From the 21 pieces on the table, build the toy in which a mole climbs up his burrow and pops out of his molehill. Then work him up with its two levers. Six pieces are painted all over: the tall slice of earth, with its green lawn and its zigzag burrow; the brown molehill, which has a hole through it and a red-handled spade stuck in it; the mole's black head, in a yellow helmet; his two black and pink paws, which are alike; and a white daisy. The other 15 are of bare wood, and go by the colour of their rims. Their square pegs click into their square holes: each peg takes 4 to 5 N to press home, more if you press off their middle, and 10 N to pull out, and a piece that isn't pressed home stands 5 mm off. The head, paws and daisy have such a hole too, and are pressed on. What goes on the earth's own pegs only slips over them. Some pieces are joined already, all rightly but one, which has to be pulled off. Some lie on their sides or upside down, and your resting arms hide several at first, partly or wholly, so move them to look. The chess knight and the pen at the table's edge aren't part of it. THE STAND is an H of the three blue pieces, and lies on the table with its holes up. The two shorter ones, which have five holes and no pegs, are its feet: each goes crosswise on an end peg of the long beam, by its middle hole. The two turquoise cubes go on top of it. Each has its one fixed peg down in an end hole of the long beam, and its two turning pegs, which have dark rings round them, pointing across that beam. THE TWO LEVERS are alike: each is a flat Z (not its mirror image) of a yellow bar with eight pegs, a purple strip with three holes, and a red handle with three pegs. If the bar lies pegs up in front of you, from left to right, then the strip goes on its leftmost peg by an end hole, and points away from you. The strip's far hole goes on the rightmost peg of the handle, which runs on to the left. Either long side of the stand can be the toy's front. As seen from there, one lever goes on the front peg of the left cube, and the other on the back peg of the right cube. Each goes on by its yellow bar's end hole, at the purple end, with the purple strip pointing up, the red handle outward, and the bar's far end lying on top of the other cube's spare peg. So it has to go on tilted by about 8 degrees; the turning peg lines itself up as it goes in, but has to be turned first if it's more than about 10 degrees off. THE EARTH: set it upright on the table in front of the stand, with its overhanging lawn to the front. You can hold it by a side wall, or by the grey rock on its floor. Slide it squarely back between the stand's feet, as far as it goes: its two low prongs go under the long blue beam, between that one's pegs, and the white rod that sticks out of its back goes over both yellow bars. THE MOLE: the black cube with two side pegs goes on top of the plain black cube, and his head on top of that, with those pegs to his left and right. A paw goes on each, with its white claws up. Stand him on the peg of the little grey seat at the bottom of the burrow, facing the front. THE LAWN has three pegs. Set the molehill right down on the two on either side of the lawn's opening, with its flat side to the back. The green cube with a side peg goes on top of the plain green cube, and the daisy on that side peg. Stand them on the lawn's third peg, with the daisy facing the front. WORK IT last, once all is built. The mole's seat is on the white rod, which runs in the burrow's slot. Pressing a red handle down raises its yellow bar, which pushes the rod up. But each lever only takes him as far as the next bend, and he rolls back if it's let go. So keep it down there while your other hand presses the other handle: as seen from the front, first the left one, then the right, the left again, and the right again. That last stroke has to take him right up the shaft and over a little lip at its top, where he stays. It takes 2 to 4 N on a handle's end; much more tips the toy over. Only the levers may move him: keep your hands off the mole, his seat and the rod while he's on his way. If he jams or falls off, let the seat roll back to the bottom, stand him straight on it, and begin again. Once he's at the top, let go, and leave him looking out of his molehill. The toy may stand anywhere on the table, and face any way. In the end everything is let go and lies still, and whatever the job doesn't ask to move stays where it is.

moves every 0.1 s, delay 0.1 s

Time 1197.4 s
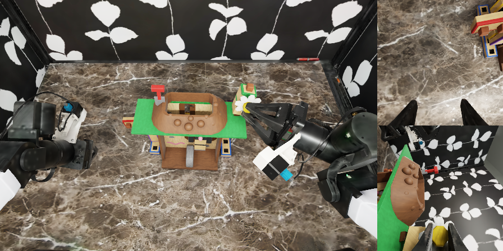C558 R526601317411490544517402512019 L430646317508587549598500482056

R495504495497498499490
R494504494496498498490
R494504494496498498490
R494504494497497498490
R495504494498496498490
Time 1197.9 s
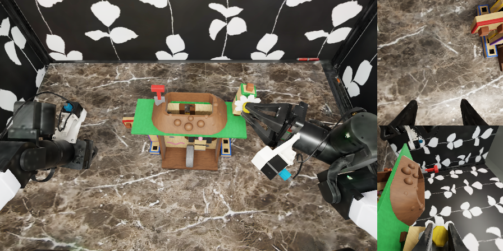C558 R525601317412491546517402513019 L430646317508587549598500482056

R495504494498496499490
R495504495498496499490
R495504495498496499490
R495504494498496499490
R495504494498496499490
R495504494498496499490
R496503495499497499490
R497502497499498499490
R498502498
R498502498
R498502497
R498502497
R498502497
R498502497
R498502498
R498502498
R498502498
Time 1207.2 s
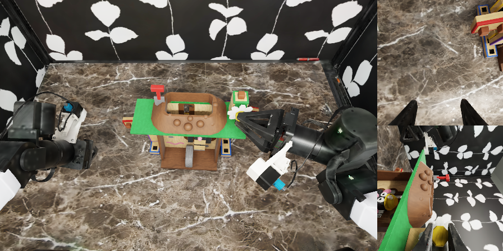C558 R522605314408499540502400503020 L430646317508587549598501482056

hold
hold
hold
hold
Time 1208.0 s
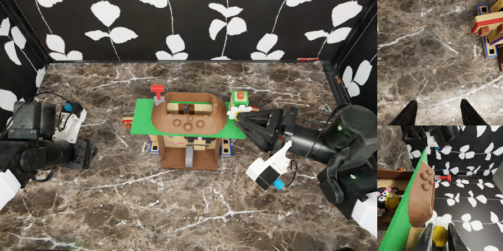C558 R522605314408501540500400503019 L430646317508587549598501482056

R500499500500500500527 L503497504498500498460
R500498500500500501527 L506494508496500497460
R500497500500500501523 L512488515491500494461
R500489499505500502500 L518483519488500491482
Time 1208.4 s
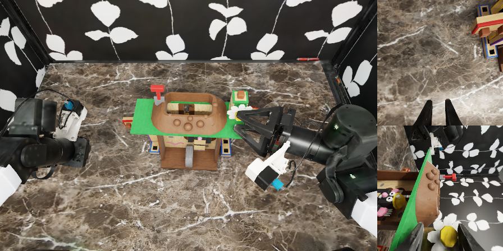C558 R522608314409505540498400508045 L430646319509588547598500482011

R500488499506500502500 L523482521484499488495
R500487499506500502500 L528485519481500486500
R509487495506500502500 L530489516478500485500
R517488492506500502500 L531492514477500485500
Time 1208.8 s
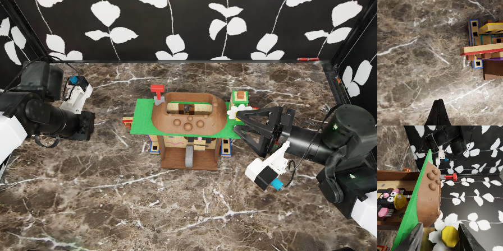C558 R522608314409505540498400509045 L435639330516592537598489484000

R529488485506499502500 L530495511477499485500
R536489480506498502500 L530498508477499485500
R528488479507496502500 L524500501481500488500
R520487479501497503500 L523501501481500488500
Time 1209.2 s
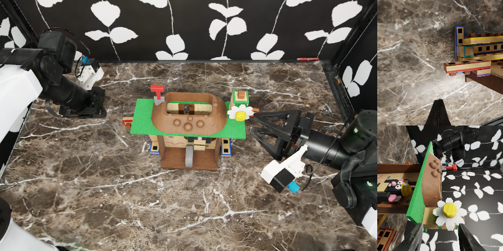C558 R532609313411506546499401511045 L443637339527594521596475487000

R516488481495499504500 L524501503480500488500
R513490486489503505500 L525505507481500488500
R511490491485505506500 L525513505481500489500
R508490497483507507500 L520520495484500492500
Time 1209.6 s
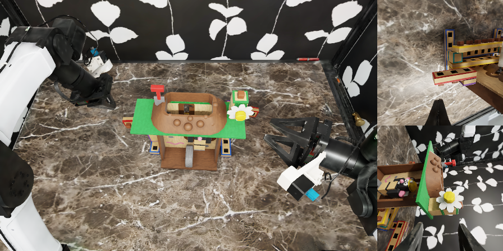C558 R538609309413509548503403523045 L448637346536593510593465491000

R509487503483509507500 L515522490488500494500
R510486507484511506500 L511518489492500496500
R511485509484512506500 L509516490494500496500
R511486512484512506500 L508509494496500497500
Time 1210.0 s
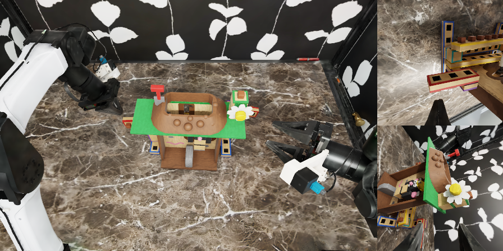C558 R540611309417517552511412546045 L451643344539592500592461495000

R511488514484512506500 L507505496497500497500
R511488516484513506500 L507502496497500497500
R511490518483513507500 L507502495497500497500
R510490520484513507500 L507502494496500497500
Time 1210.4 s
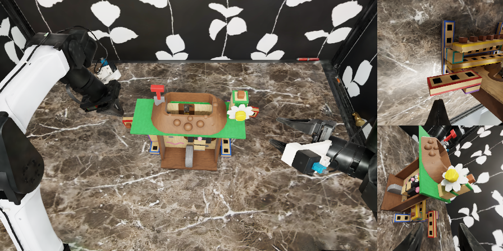C558 R543613312423527557522426564045 L451644345540592500592461495000

R509489521485513507500 L506502494496500498500
R508489523485512507500 L506502494496500498500
R508488524485512506500 L506502494496500498500
R507488524485512507500 L506502494497500498500
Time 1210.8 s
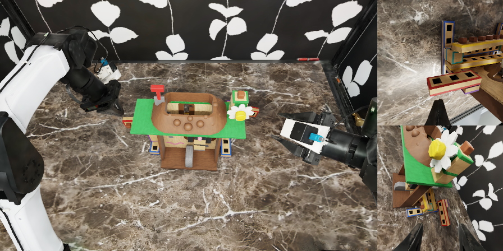C558 R546617318429540559535448578045 L451644345540592501592460495000

R505487524486512507500 L506502495497500498500
R505488525486512507500 L506502495497500498500
R504489527486512507500 L506502494496500498500
R505490528486512507500 L506502494496500498500
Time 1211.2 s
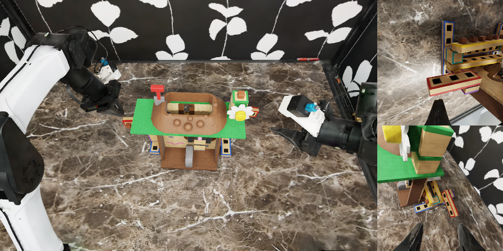C558 R548620323435551556547470583045 L451644345540592501592460495000

R504490528486512507500 L506502494496500498500
R503490529486512507500 L506502494497500498500
R502491529486512507500 L506502494497500498500
R501491529486512507500 L505502495497500498500
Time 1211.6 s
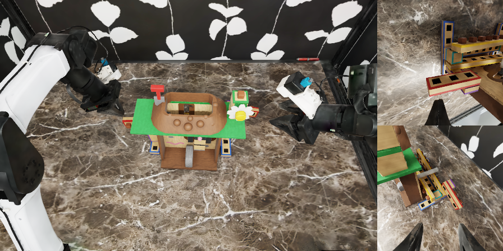C558 R550623330439562550559493581045 L451644345540592500592460495000

R501492529486512508500 L504502495497500498500
R501493529485513508500 L504502495497500498500
R500494529485513508500 L504502495497500498500
R499494529485512508500 L504502495497500498500
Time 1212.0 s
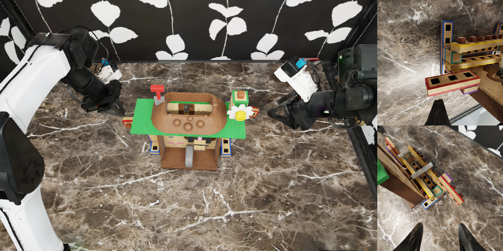C558 R551626336442570541569515571045 L452644345540592500591460495000

R498494528485512508500 L503503496497500498500
R498495527485512508500 L502503496
R497496526484512508500 L501503497
R496497524484512508500 L500503497
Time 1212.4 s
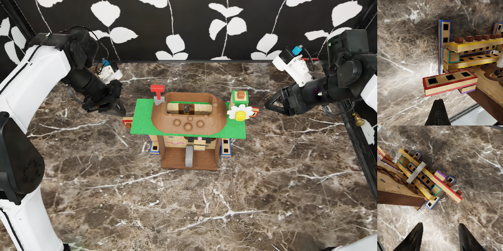C558 R551629342443576531576534556045 L452644344542591500591458496000

R495498523484512508500 L500503497
R495498521483513508500 L500503497
R494498520483513508500 L500503497
R493498519483513508500 L500503497
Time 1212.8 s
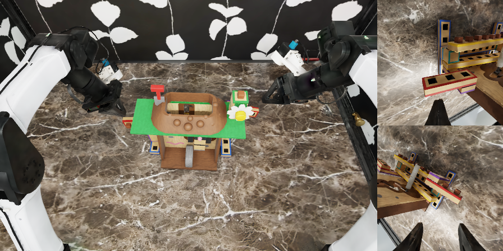C558 R551632347443580520580548536045 L453644344542591500591458496000

R492499517482512509500 L500503497
R491499515483512509500 L500503497
R490499513483512510500 L500502498
R489500510485511510500 L500502498
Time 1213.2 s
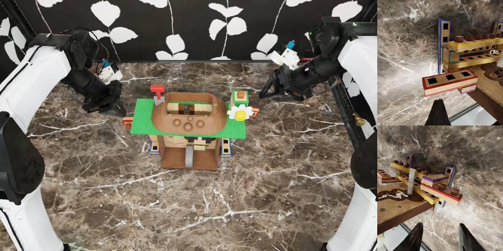C558 R550635350443581508582556513045 L453644344542591499591458496000

R488502510487510510500 L500502499
R489504509494507509500 L500502499
R489504510499504507500 L500502499
R491502512504502507500 L500502499
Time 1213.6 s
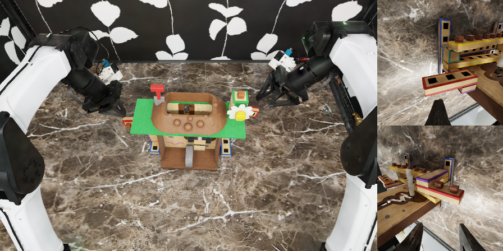C558 R549638349440580499580559494045 L453644344542591499591458496000

R491503514506501506500
R492504515507501506500 L500502499
R493501516508500506500
R493500517509500506500
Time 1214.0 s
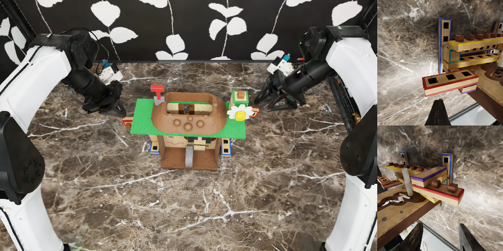C558 R548641348440580496580559490045 L453645344542591499591458496000

R493500518510500506500
R493500517510500506500
R493497517510500506500
R493493518510500506500
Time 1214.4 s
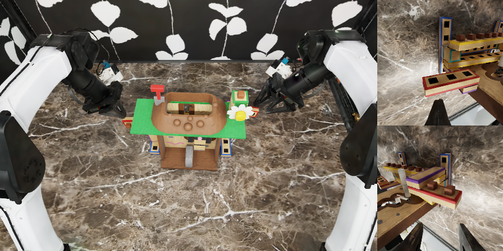C558 R548643348440580496580560490045 L453645344542591498591458497000

R493491517510500506500
R493491517510500506500
R493491517510500506500
R493491517510499506500
R493491517510499506500
R493491517510499506500
R493491517510499506500
R493491517510499505500
R494492516510499505500
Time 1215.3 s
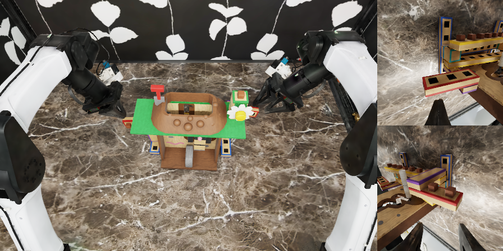C558 R548643349439579497579561490045 L453645344542591498591458497000

R496493514509500503500
R497495511507500502500
R498495510506500502500
R498495508506500502500
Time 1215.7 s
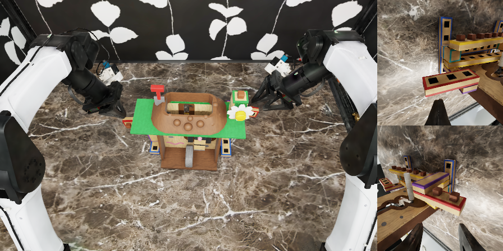C558 R547643351437578500578563492045 L453645344542591498591458497000

R498495508505500502500
R499495508505500502500
R499495507505500502500
R499495507505500502500
R499495507505500501500
R499495507505500501500
R499496507505500501500
R499496507505500501500
R499496507505500501500
R499496507505500501500
R498500507505500502460 L501506500
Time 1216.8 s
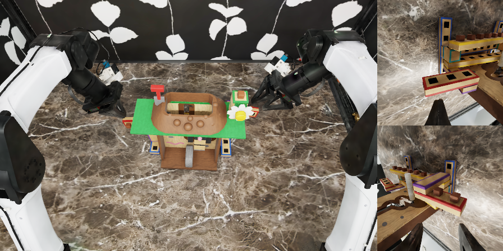C558 R547643351437578500577563493045 L453645344542591498591458497000

R497505505504499502460 L501512500500501500500
R497508503503499502475 L502516501
R498508502 L502519500
R498509503503500501500 L498519500
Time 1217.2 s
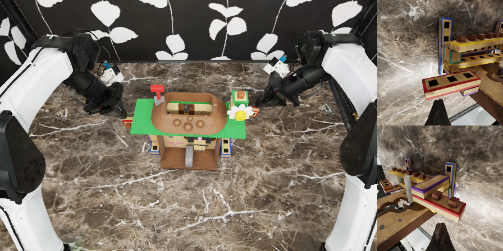C558 R546645352436577501577564494000 L453647344542591498591458496000

R498509503503500501500 L494519500
R498505502503500501500 L494515501
R498503503503500501500 L493514501
R498502503503500501500 L493514501
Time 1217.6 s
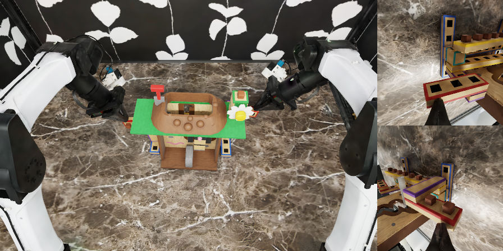C558 R546648352436577501577564494000 L453650343542591497591458496000

R498503502 L491517500
R500504501 L491517500
R502504501 L492518500
R504505500 L492519500
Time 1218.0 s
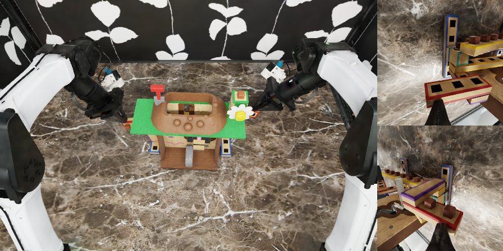C558 R546650352436577502576564495000 L452651343542591497591458496000

R504504500 L492518499
R503503500 L494516500
R502501500 L495514499
L496512499
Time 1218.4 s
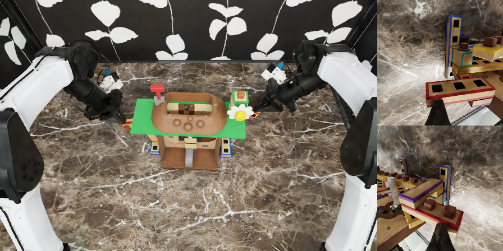C558 R546651352436576502576564494000 L451653344542591498590458496000

L496512499
L496512499
L496512499
R500497500 L496512499
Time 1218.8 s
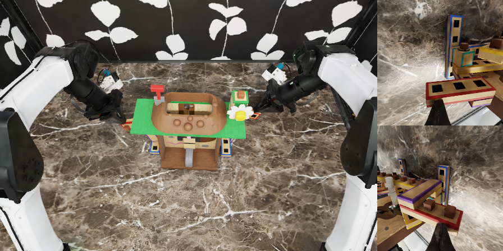C558 R547652352436576502576564495000 L451653344542591498590458496000

R500497500 L497510499
R500497500 L499507499
R500497500 L500504499
R500497500
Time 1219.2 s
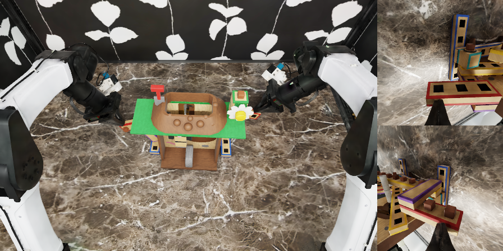C558 R547652352435576503576565495000 L449656344542591497591458496000

R500498500
R500498500
hold
hold
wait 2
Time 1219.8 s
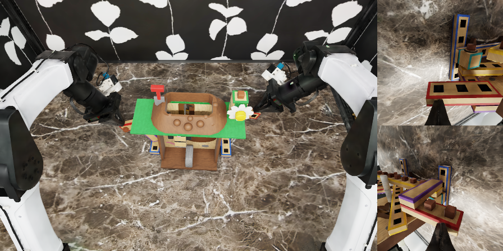C558 R547651352435576503576565495000 L449656344542591497591458496000

hold
hold
hold
hold
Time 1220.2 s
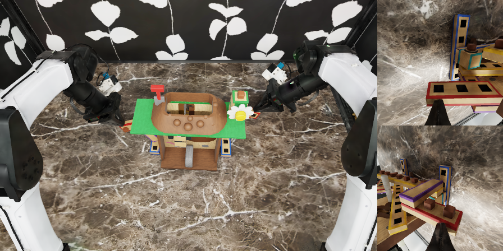C558 R547651352435576503576565496000 L449656344542591497591458496000

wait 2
R503503500
R505506500 L501500500
R506509500
R507513499
R505511499
R505511499 L502498500
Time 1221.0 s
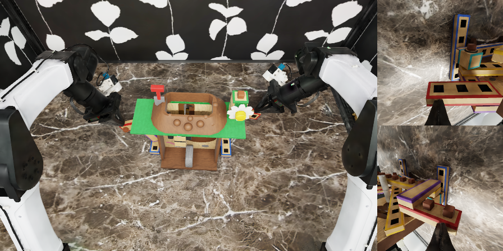C558 R548652352435576503576565496000 L449656344542591497591458496000

R505511499 L502496500
R505512499 L503495501
R505514499 L504493501
R505515499 L505491501
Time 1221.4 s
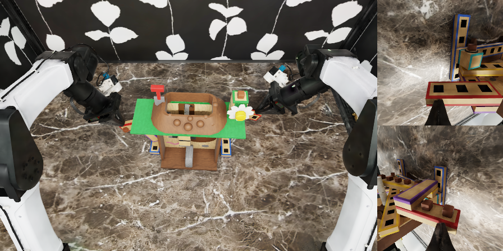C558 R549654352435576504576565496000 L449656344542591497591458496000

R505515499 L505490501
R504513499 L505490501
R502512499 L505491501
R502511499 L504491501
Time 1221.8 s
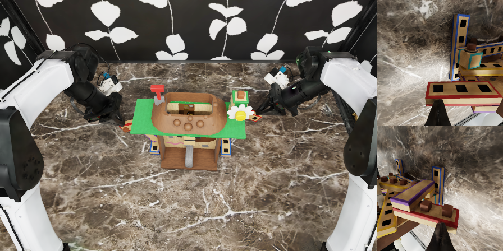C558 R549655352435576504576565497000 L449656344541591497591459496000

R502510499 L504491501
R502510499 L504491501
R502510499 L504492501
R502510499 L504492501
